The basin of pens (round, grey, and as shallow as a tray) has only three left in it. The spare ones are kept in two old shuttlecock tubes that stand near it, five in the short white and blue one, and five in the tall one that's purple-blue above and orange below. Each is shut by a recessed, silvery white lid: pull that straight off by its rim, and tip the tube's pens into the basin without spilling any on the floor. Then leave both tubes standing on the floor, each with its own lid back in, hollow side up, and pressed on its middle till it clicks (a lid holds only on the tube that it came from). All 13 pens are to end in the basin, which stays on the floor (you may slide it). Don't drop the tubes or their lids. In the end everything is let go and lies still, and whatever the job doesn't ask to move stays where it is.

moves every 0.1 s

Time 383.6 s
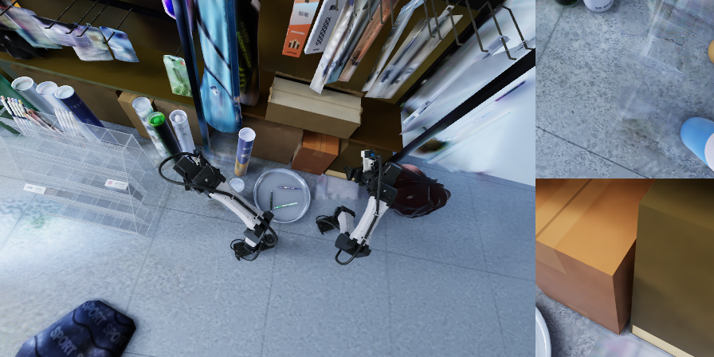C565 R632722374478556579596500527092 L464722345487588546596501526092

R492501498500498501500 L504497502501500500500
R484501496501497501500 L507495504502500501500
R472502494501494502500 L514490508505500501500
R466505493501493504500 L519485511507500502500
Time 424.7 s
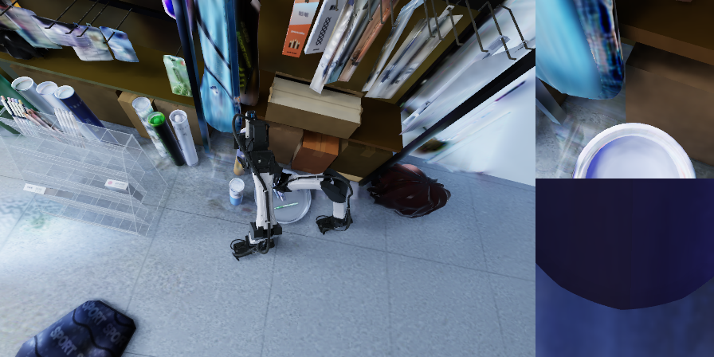C565 R504743391428503569569500572066 L507696386483560578598500520091

R498500498 L499488504492499498500
R498500498 L499493504494500498500
R498500498 L499496505496500498500
R498500498 L499498504
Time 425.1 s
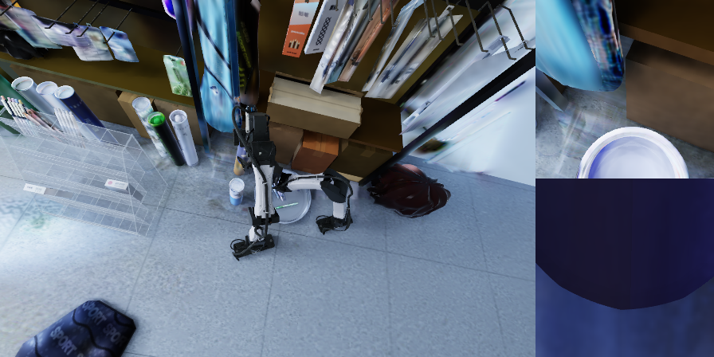C565 R504743391428503569569500572066 L507692387484567573598501520091

R498500498 L499500503
R498500498
R498500498
R498500498
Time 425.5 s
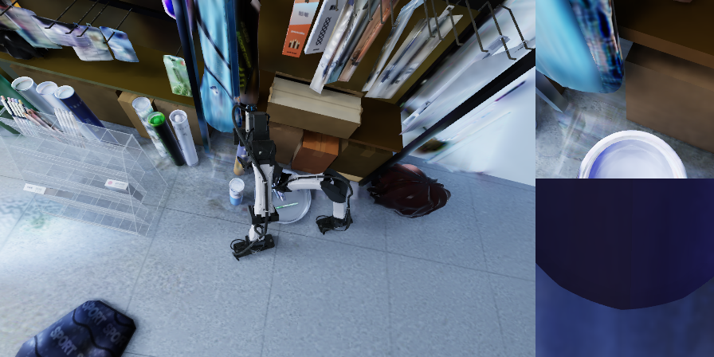C565 R504743391428503569569500572066 L507692387484567573598501520091

R498500498 L499501501
R498500498 L499502501
R498500498
R498500498
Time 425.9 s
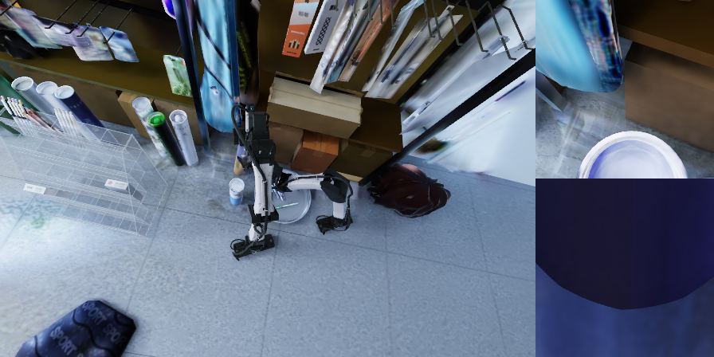C565 R504743391428503569569500572066 L507692387485567572598500520091

R498500498
R498500498 L502502501499499500460
R498500498 L504503502499499500460
R498500498 L504504502500499500460
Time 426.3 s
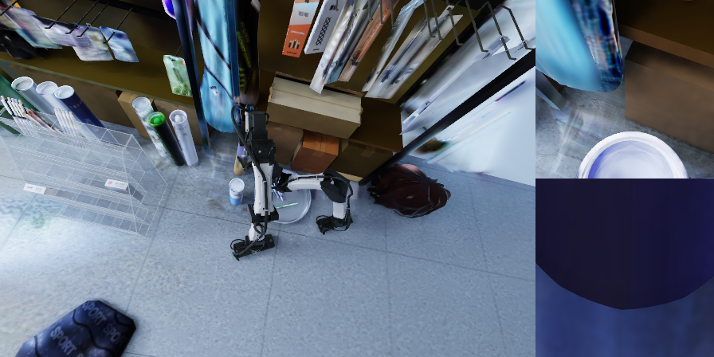C565 R504743391428503569569500572066 L507693387485567572598499521046

R498500498 L503505502500500500460
R498500498 L503507500499500501460
R498500498 L503503496501500501480
R498500498 L504501493
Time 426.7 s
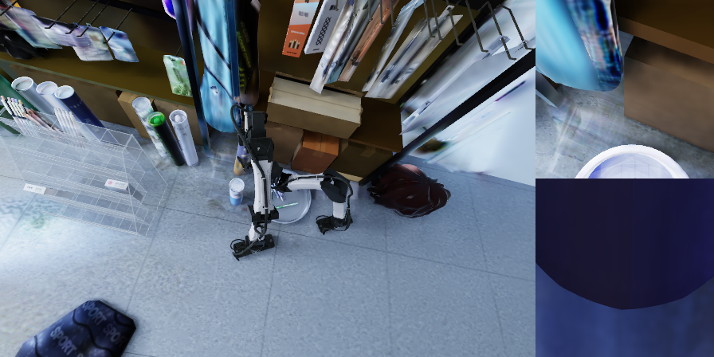C565 R504743391428503569569500572066 L506697390485569571598499521000

L504500491
L504503491
L504508494
L504519495
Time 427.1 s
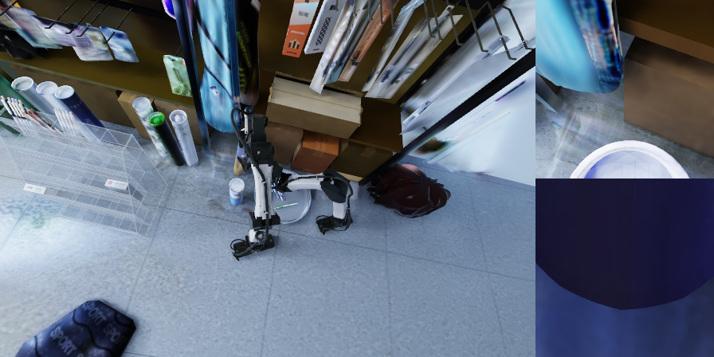C565 R504743391427503568569500573066 L506697389485566574598499521000

L504530495
L504539495496500500500
L504547496492501500500
L504547497489501499500
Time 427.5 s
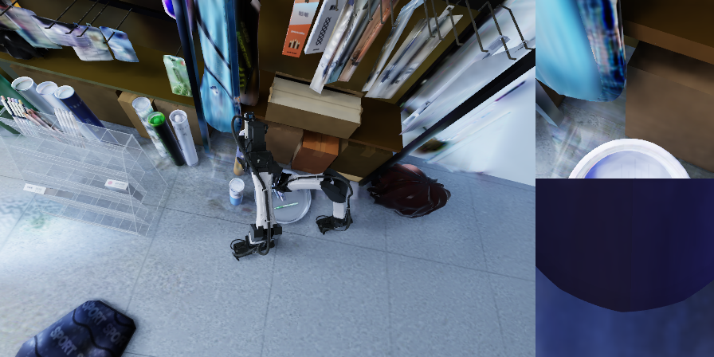C565 R504743391427503568568499573066 L506699388483558580598499522000

L504542498488501499500
L504526499487501499500
L504511499486501499500
L504498501488501499500
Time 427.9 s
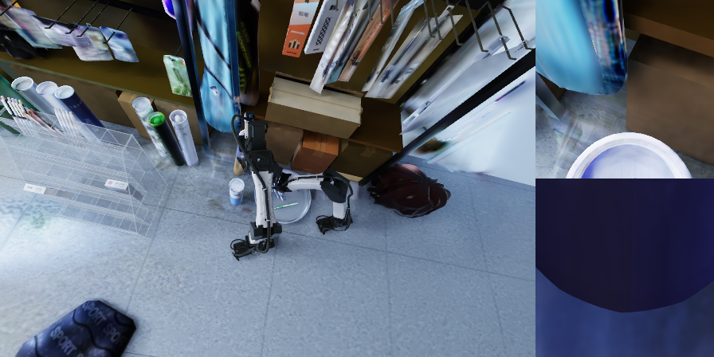C565 R504743391427503568568499574066 L506699387483561577597499522000

L504486503492501499500
L505480497502501501500
L506473490513501503500
L509475476517501504500
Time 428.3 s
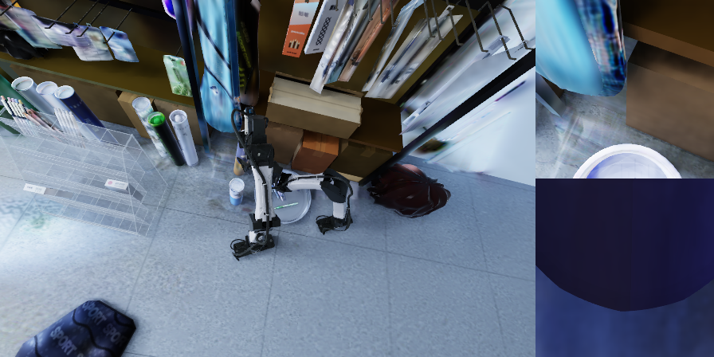C565 R504743391427503568568499574066 L506695387483563576598499522000

L511480464515501504500
L510485465512501503500
L507492473508500503500
L505499485504500502500
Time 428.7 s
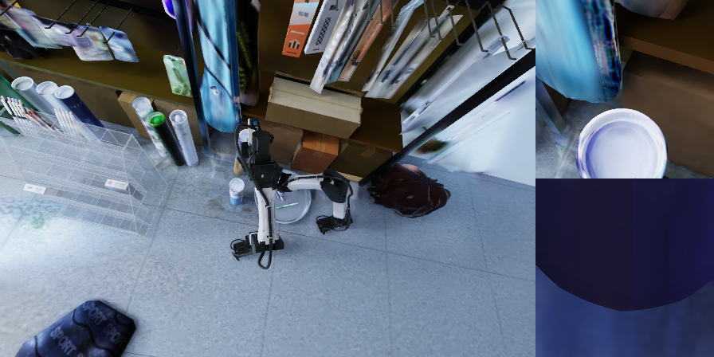C565 R504743391427503568568499574066 L509689377483550585598498521000

L504502489502499502500
L503502489502499502500
L503500487503499502500
L503497486504499502500
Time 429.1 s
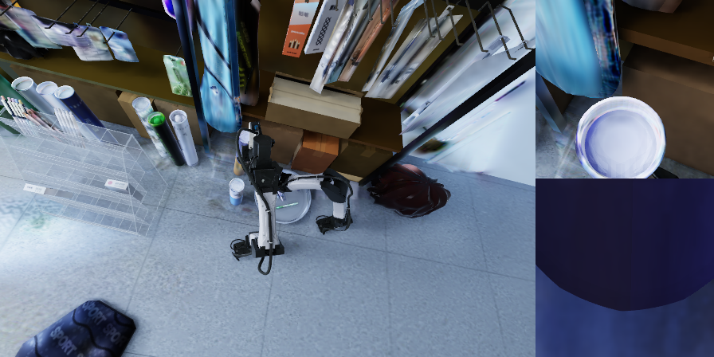C565 R504743391427503568568499574066 L510691375483549585598499521000

L503496487504500502500
L503498488504500502500
L503499489503500502500
L503500491
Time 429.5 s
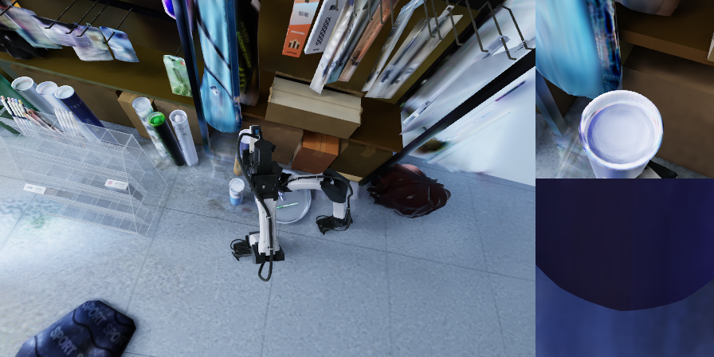C565 R504743391427503568568499574066 L510690372482546587598499521000

L502499494
L501500497
L501500497
L501500497
L501501497
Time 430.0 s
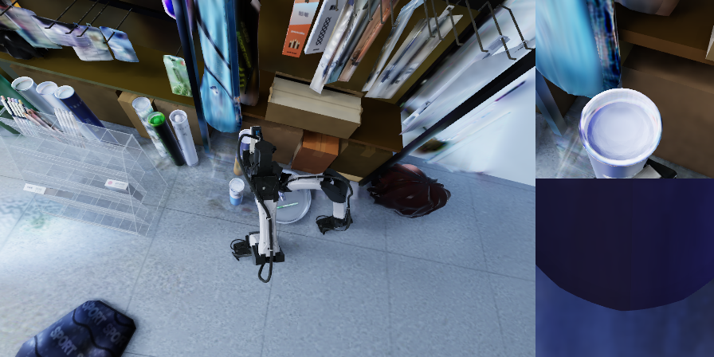C565 R504743391427503568568499574066 L511690371482545587598499520000

L501500497
L501499498
hold
hold
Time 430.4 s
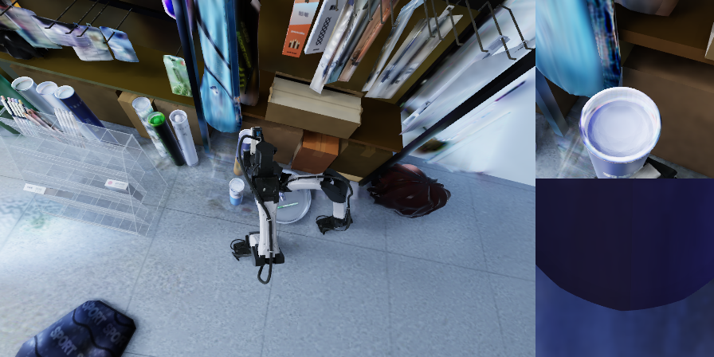C565 R504743391427503568568499574066 L511689371482545588598499521000

hold
hold
R501500501499501500526 L500500500500500500540
R501500501499501500526 L500500500500500500540
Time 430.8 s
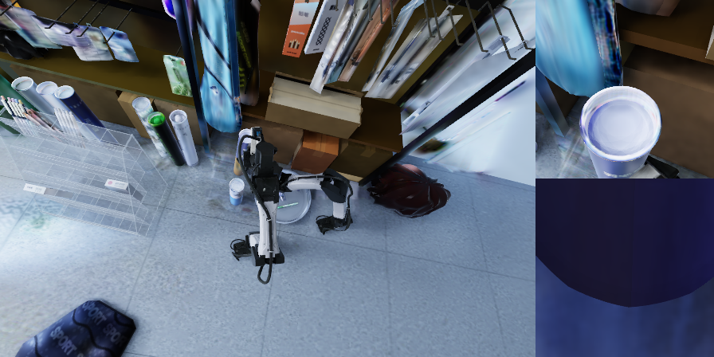C565 R504743391427504568568498574072 L511689371481545588598500521018

R501498501500501502518 L500500500500500500540
R501489501501501504500 L500500500500500500540
R501487501501501504500 L500500500500500500540
R501490501501501503500 L500500500500500500523
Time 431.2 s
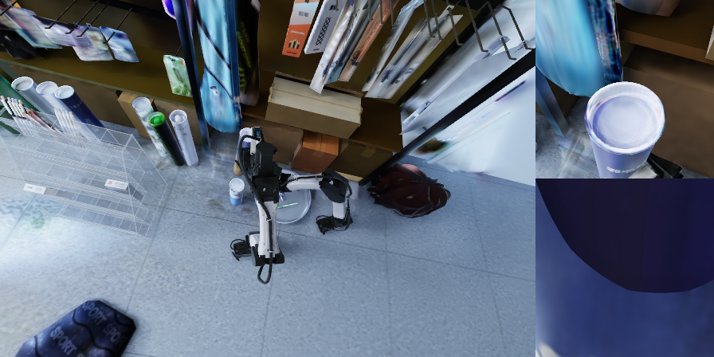C565 R504746391427506568568498573090 L511689371481545588598500521084

R501490501501500503500 L500500500500500500507
R501491500500500503500
R500493500
R500493500
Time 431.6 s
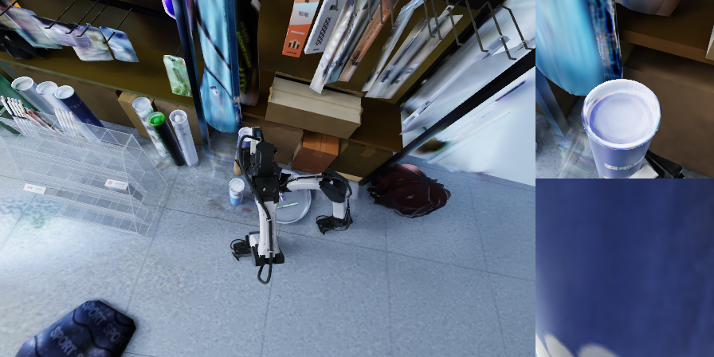C565 R504745391427505568568498573090 L511689371481545588598500521091

R500493500
R500493500
R500493500
R506493493499499501500 L497499510
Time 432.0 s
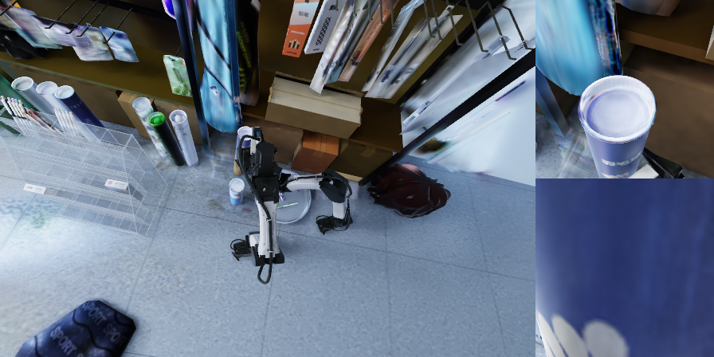C565 R504745391427505568568498573090 L511689371481545588598500521091

R512493486498497499500 L495497520
R521490480494495495500 L495500520
R525488478492494492500 L497501515
R527484473491492492500 L498498496
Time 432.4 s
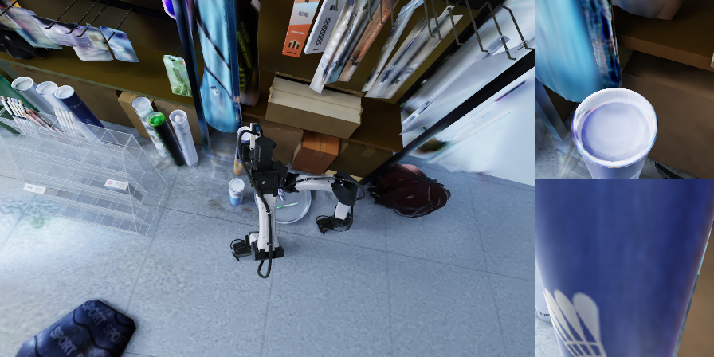C565 R510742388427514567567498574090 L510691376481546587598500521091

R527484469492491493500 L499499484500500500500
R520491473493492495500 L499500482
R512507473495492499500 L497508475497499499500
R507523471495493501500 L494519470494498498500
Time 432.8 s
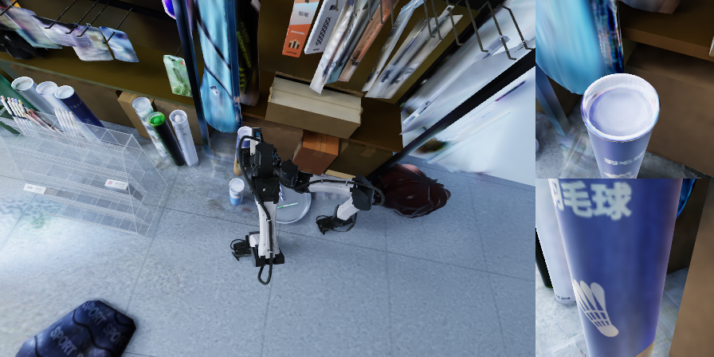C565 R520736380424520562563500578090 L510691369480546587598500522091

R507533469495493501500 L494525467492498498500
R507534469494493499500 L494527468493498498500
R508531470494493498500 L494529470493498497500
R508530470494494498500 L493532472492498497500
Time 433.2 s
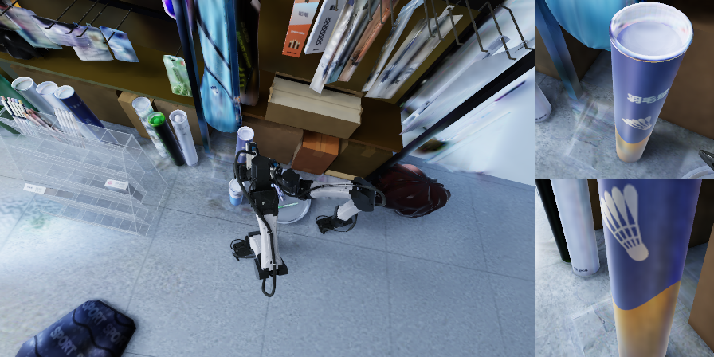C565 R522745373422524558560504580090 L508699359478552583597501526091

R507529467494493497500 L494533474492498497500
R506529464495493495500 L496534474491498497500
R505526464495493494500 L496534474491498496500
R500526462498494495500 L496532473491497496500
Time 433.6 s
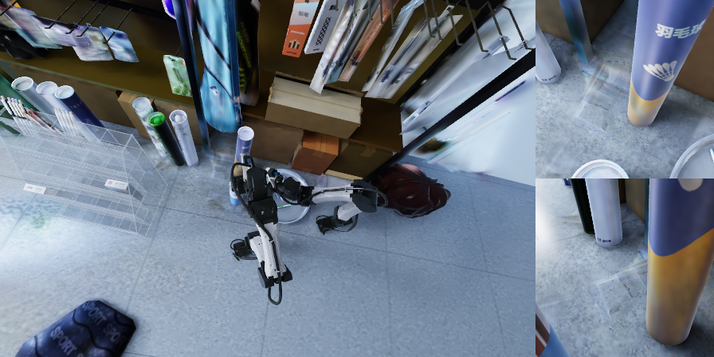C565 R524754361419530550554506584090 L505711348475561575595501531091

R496528461500495496500 L497531473491497496500
R495530463501496496500 L499529474492498496500
R491537470503498494500 L500526477492498496500
R490540477504499494500 L502522480493499496500
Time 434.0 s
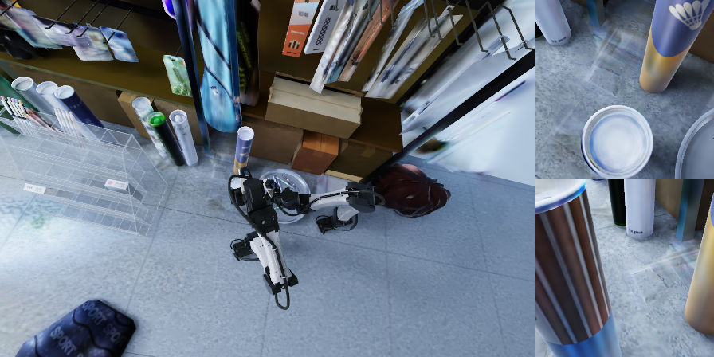C565 R520758349415528545548505587090 L504720338473567569594501535091

R490538481505500495500 L502519484493499496500
R493534485505500495500 L502515486495499496500
R496529489505500494500 L502511490497500497500
R496525491505500494500 L503510492497500497500
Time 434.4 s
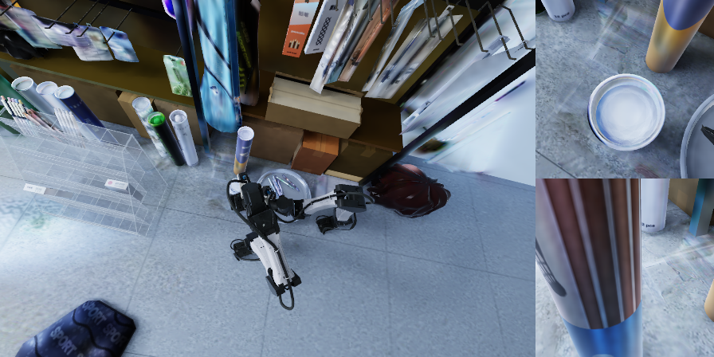C565 R517764345415526546548503588090 L504724334473571565593501537091

R496522492504500495500 L504509493497500497500
R495520493504500496500 L503508494497500497500
R494517493504500496500 L503508494497500497500
R493515493504499497500 L503508494497500497500
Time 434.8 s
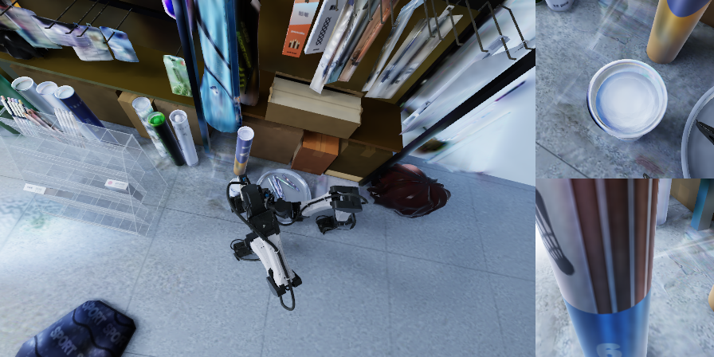C565 R516768343416527546548500588090 L505726332474573563593501537091

R491512493504499497500 L503508494497500498500
R490511493504499498500 L503507494498500498500
R492509494504499498500 L502506495
R494508495503499498500 L501504496
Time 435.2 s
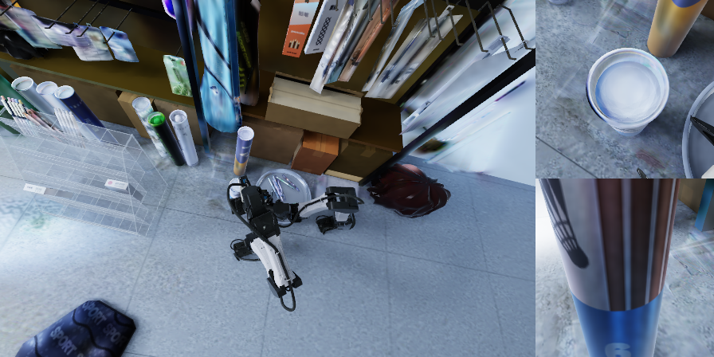C565 R514769342415526547548499588090 L505727330474574562593501538091

R496507496503499498500 L501503498
R496506496502499498500 L502503499
R496507496502499497500 L503503499
R496508496502499497500 L503503499499500497500
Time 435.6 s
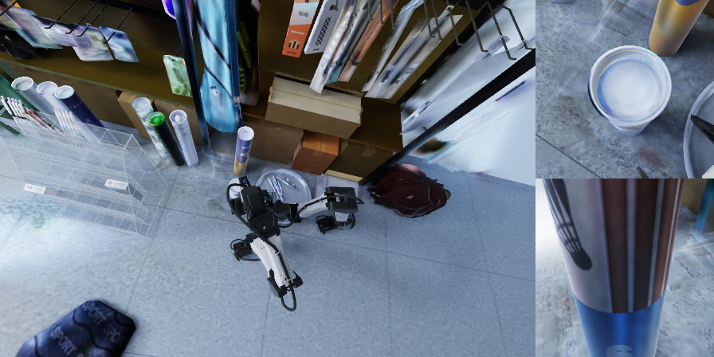C565 R514769342415526547548498588090 L505728330474574562593501538091

R497507497502499497500 L502502499
R499505498
R499502499
hold
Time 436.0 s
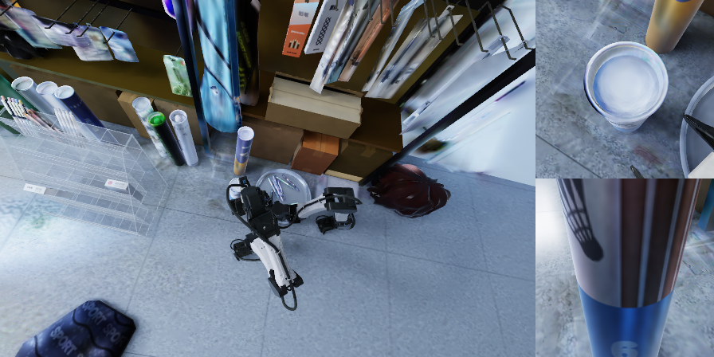C565 R513771341415526546547496588090 L506728330475575562593500538091

hold
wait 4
R495500504500500501500 L497507508
R489499507501500502500 L494513516498500500500
R484502511502500504500 L491520524
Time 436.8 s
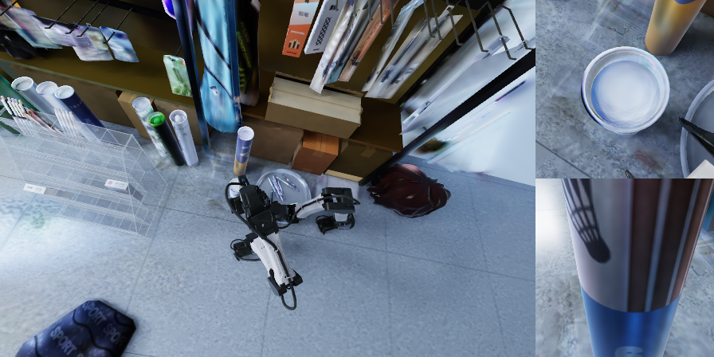C565 R511771341415526546547496588090 L505730333476575562593499537091

R481504513503500506500 L490523527
R488505512502500504500 L493516517
R489508513503500504500 L493513514
R487504513504499507500 L492510515
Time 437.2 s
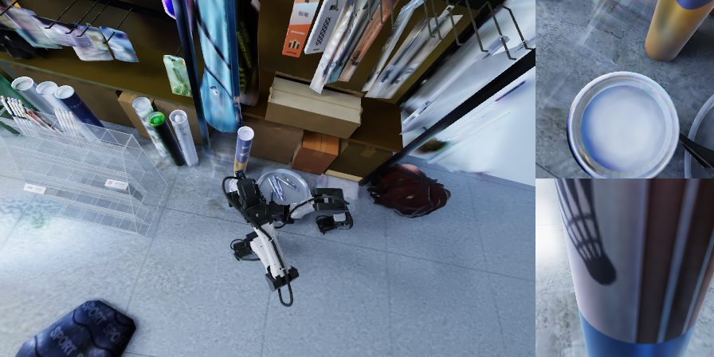C565 R507773343414520548548496588090 L502736339477576561593499537091

R487507513504499505500 L493511515
R490509513503499503500 L495511512
R490505512503499504500 L496508511
R490502511502499505500 L496506510
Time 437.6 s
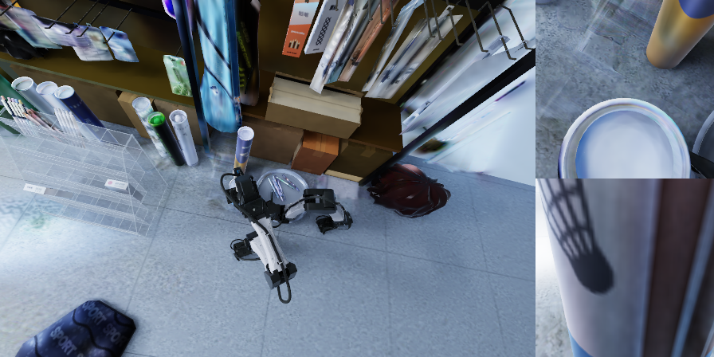C565 R502776346413512548548496588090 L500739344477576560593499537091

R492503511502499504500 L496505509
R495502509502499503500 L497504506
R495501508 L498502505
R494501508 L498500505502499501500
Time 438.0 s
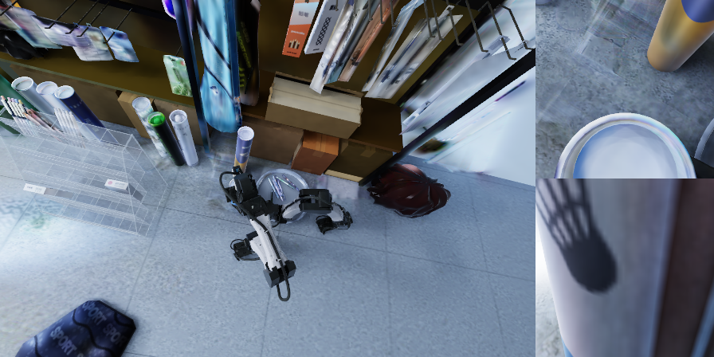C565 R500777347413509548548495588090 L499740346477576560593499537091

R492501509 L497499506
R494501509 L498499505
R497501508 L498500504
R499501507 L499499503
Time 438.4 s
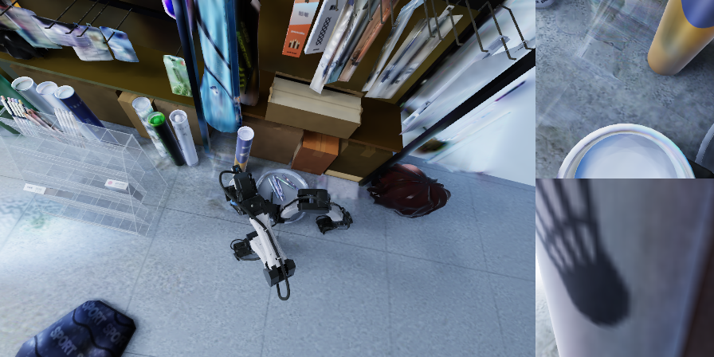C565 R498777347413508548548495588090 L499741347477576560593499537091

R500501506 L499498502
R501502506 L499498502
R501502507 L499498502
R501502505
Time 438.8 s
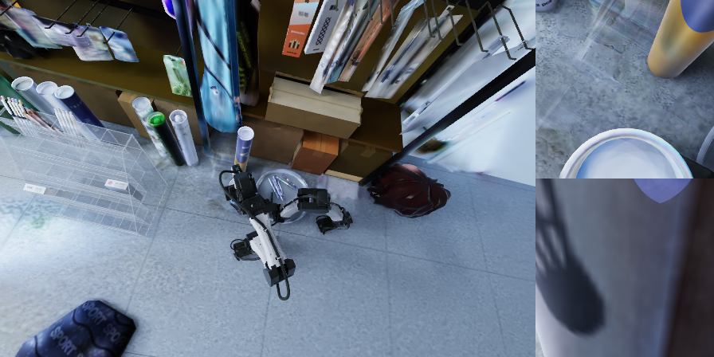C565 R498777348413508548548495588090 L499740348476576561593499537091

R501501503
hold
hold
hold
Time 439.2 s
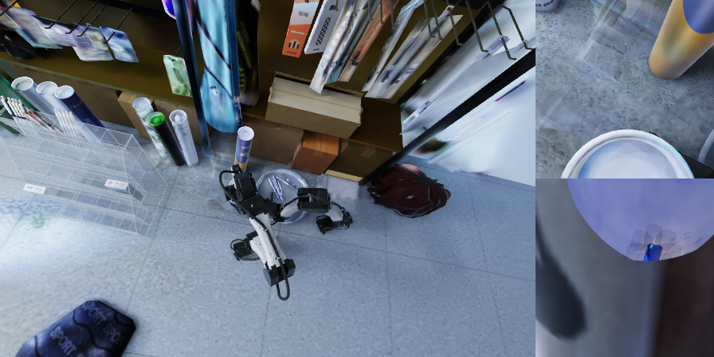C565 R497777349412508547547495588090 L499740348476576561593499538091

hold
hold
hold
hold
R501501500500500500460 L501500500500500500467
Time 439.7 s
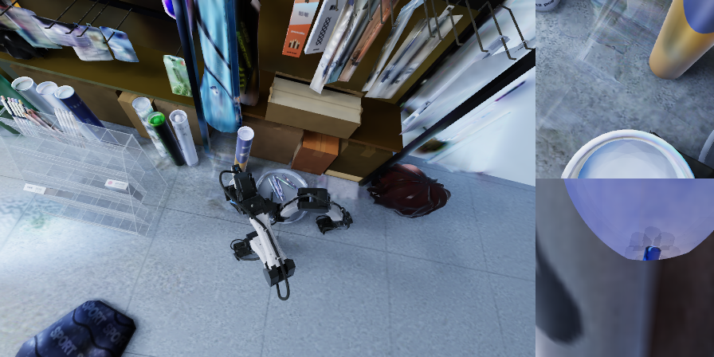C565 R497777349412508548547496588080 L499740348476576561593499538082

R501502500500500500460 L501500500500500500467
R501502500500500500476 L500500500500500500485
R501502499500500500481 L501501500500500500492
R501502499499500500481 L501500500500500500492
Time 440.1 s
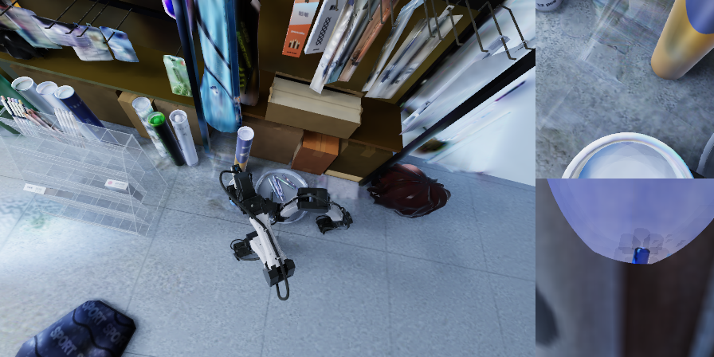C565 R497777349412507548548496588064 L498740348475576561592500538066

R501502499499500500481 L501501500500500500492
R501502499
R501502499
R501502499
R500502499
R500502499
R500502499
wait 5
R501505500500499498490 L500498500501500500505
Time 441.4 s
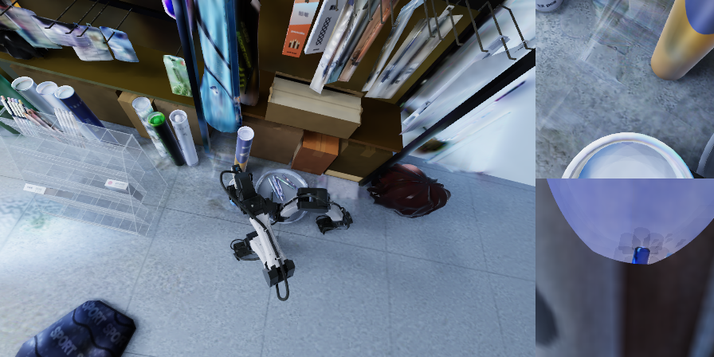C565 R498777349412507548548496588064 L498740348475575561592500538066

R502509500500499497490 L499496501
R503513499500499496490 L499494501502500501500
R504517499500499495490 L499492502503500501500
R505521499500499494490 L499490502503500501500
R505521499500499494490 L499491503503500501500
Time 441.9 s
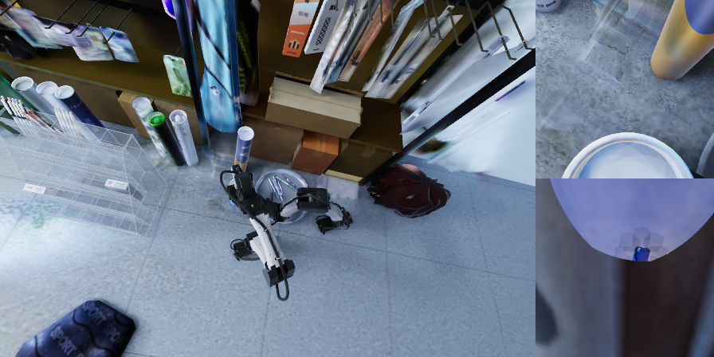C565 R498777349412507548548496588064 L499740348475575561592500538066

R506524499500499492490 L498489503504500502500
R507528498499499491490 L498486503505500502500
R508531498499499490490 L498485504505500502500
R508534498499499489490 L498483504506500503500
R509536498499499489490 L497480505507500503500
R510539498499499488490 L497479505507500503500
R510539498499499488490 L497479505507500503500
R510540498499499488490 L497476505508500503500
R510541498499499487490 L497473506509500504500
R511543498499499487490 L497470506510501504500
R511543498499499487490 L497470506510500504500
R511543498499499487490 L497468507511501505500
R511543498499499487490 L497466507512501505500
R511543498499499487490 L497467507511501505500
R511543498499499487490 L498467507511501505500
R511543498499499486490 L498467507511501505500
R511543498499499487490 L497467507511500505500
R511543498499499487490 L497467507511500505500
R511543498499499487490 L497467507511500505500
R511543498499499486490 L497468506511500504500
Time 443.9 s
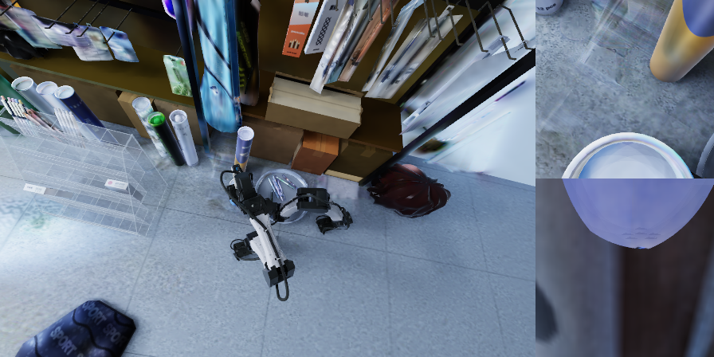C565 R498777349412507548548497588064 L499739348474574562592500538066

R511543498499499486490 L497469505510500504500
R511542497500499486490 L498476504508500503500
R511542498500499486490 L502509496496500498500
R511542499500500486490 L501519497493500497500
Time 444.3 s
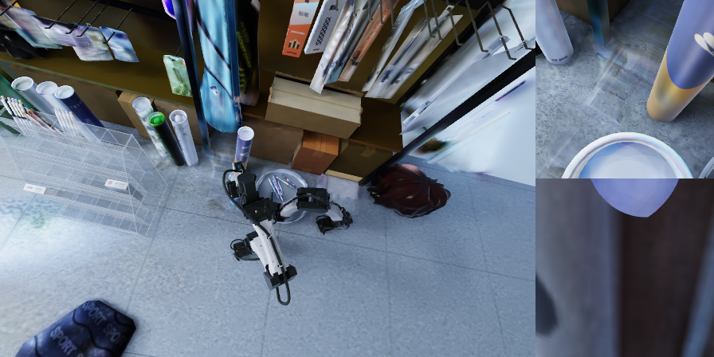C565 R498777349412507548547497588064 L498727350470562573593500538066

R511542499499500486490 L500517499494500497500
R511542499499500487490 L500514499495500498500
R511542499500500487490 L501511499496500499500
R511542499499500486490 L501508498
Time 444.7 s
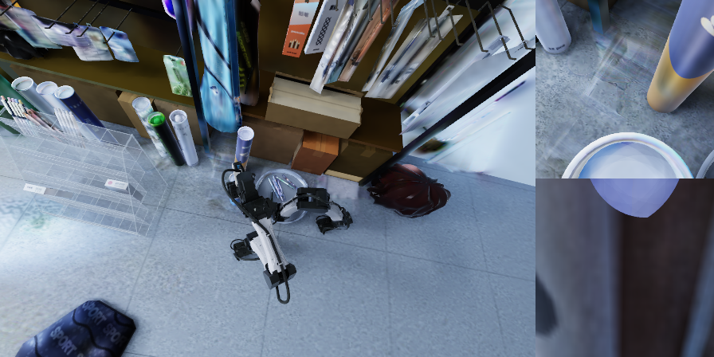C565 R498777349412507547547497588064 L498730350471566570593500538066

R511542499499500486490 L500505499
R511542499499500487490 L499503499
R511542499499500487490
R511542499499500486490
